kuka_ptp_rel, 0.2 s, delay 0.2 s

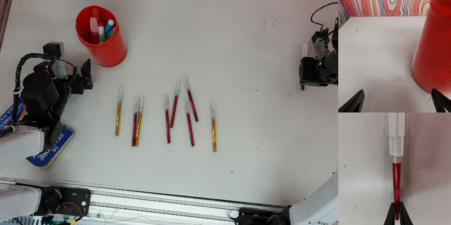R joints -8 124 96 -61 0 -8, 411 -366 24, 0 0 -100, -1 -100 0, 7. L joints -2 91 20 43 -4 -1, 378 304 57, 89 4 -45, 4 -100 -1, 93. Camera 140 4 746, 18 2 -98, 11 -99 0

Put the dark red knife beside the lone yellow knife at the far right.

R: PTP_REL {A1 0.00, A2 0.02, A3 0.07, A4 -0.10, A5 0.00, A6 0.02}
R: GRIP(0.0)
